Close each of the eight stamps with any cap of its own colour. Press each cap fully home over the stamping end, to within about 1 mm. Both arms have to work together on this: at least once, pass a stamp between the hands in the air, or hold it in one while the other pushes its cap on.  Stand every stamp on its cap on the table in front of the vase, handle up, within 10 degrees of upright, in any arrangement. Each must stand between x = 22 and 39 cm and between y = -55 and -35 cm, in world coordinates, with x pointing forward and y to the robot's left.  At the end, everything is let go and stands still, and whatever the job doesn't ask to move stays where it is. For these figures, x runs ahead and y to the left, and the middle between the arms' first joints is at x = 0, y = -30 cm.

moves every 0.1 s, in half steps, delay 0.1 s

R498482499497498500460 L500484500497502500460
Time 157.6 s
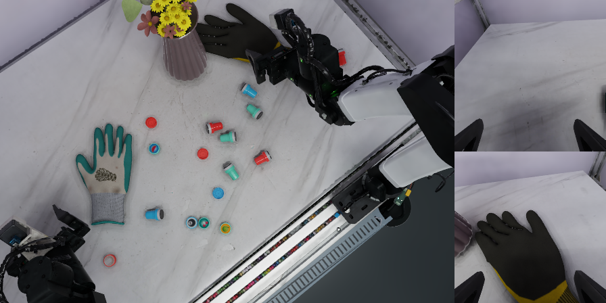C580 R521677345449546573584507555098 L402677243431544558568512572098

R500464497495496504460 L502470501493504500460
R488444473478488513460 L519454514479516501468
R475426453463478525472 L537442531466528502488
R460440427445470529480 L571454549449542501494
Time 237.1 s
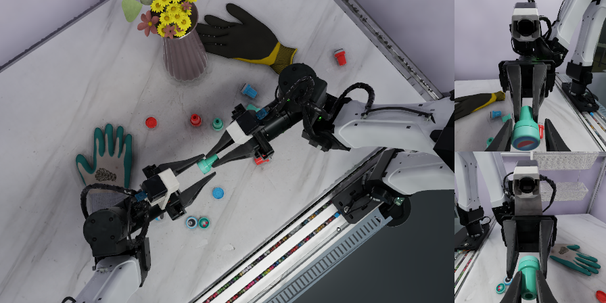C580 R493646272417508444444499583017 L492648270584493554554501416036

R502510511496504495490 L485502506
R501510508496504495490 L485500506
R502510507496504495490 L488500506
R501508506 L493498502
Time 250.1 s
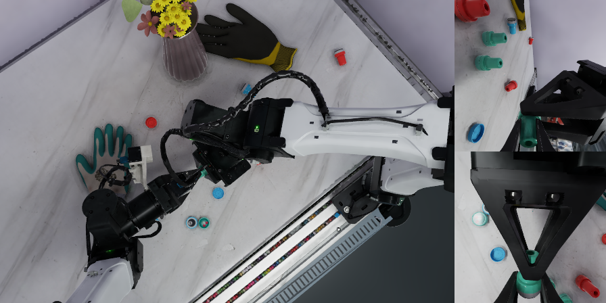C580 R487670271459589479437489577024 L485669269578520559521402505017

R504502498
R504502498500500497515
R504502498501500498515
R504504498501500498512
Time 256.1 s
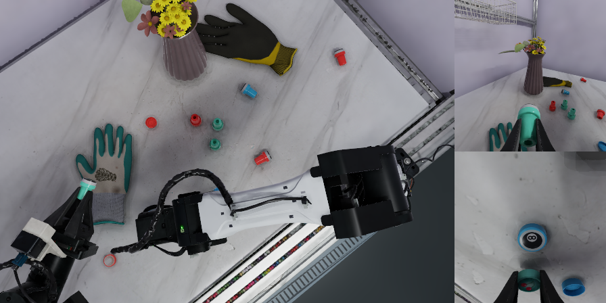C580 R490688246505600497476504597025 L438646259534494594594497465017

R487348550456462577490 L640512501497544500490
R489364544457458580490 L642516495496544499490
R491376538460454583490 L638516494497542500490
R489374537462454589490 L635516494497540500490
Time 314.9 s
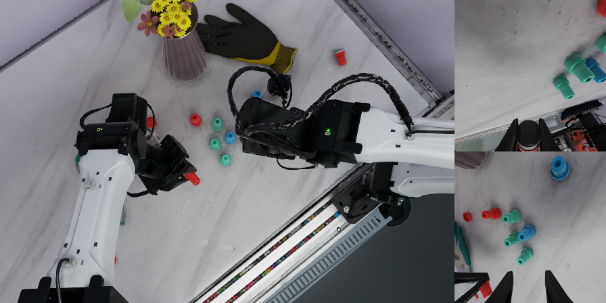C580 R510666285459589522590543493036 L480677270549587494561470574024

R442486431533530563500 L515482506487472490490
R436486432534530568500 L509484504494486495490
R432488431534530574500 L505488504497492498490
R429498458532530570500 L503488500
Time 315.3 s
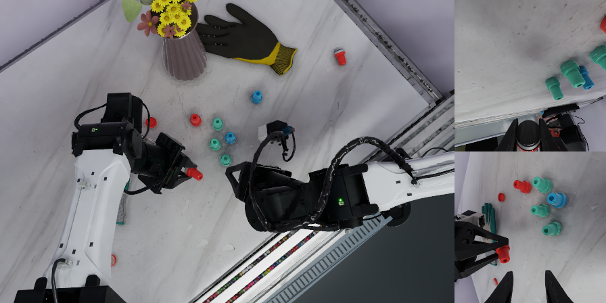C580 R503666268437569535574567500036 L481675271554584496547474584024

R430500487529528567500 L503488500
R433498525520524553500 L503490500
R437496543512518537500 L501490498
R455490536507512523500 L501492498
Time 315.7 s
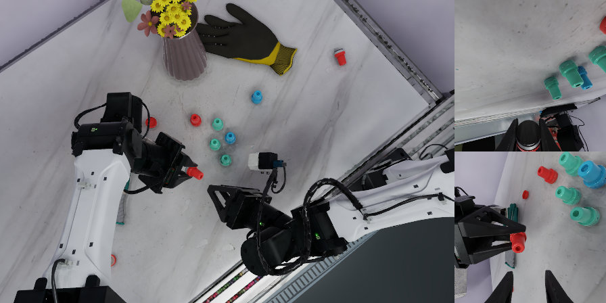C580 R493669262426547548556583505036 L481675272554584496545474585024

R475494526506506515500 L501494498
R490498510507502508500 L500494497
R497506508506502502500 L501494498
R503514510507502498500 L500496497
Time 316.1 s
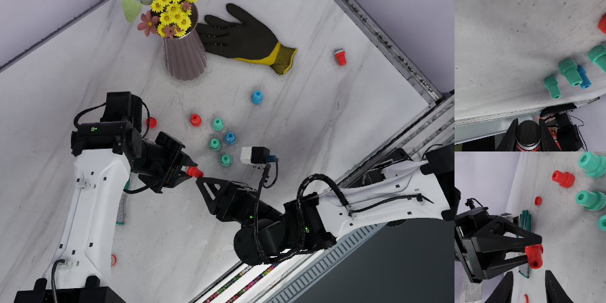C580 R488666266424540551547588502036 L481674272554584496545475585024

R503516510508502496500
R504516508506502495500
R505514506505500496500
R505508504
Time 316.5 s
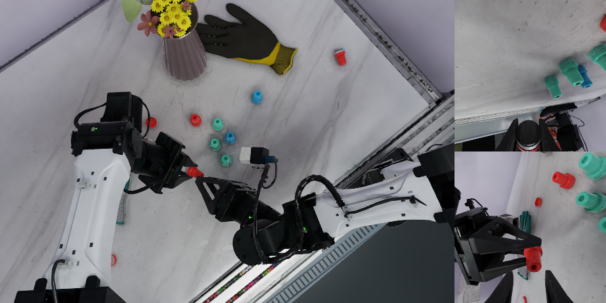C580 R488667266424539552548588504036 L481674271554584496545475585024

R503504502
hold
hold
hold
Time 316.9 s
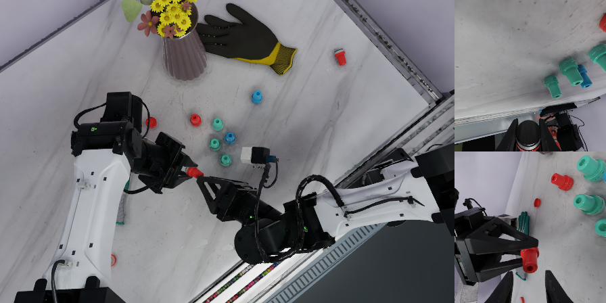C580 R489668266424539552548587506036 L481674271554584496545475585024

hold
hold
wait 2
R493504510
R486508519499498502500
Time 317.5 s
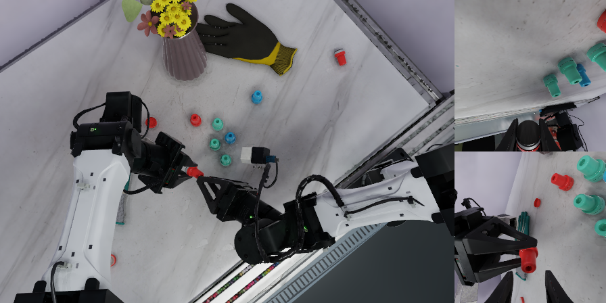C580 R489668266424539552548587506036 L481674271554584496545474585024

R475512523
R470514517497494500500
R473506502496492502500
R479496494496492505500
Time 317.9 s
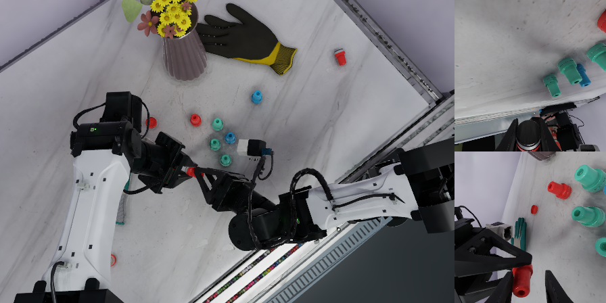C580 R487671271426539554550587505036 L481674271554584496545474585024

R483490490496492505500
R487492490496494505500
R489494492496496502500
R490496493
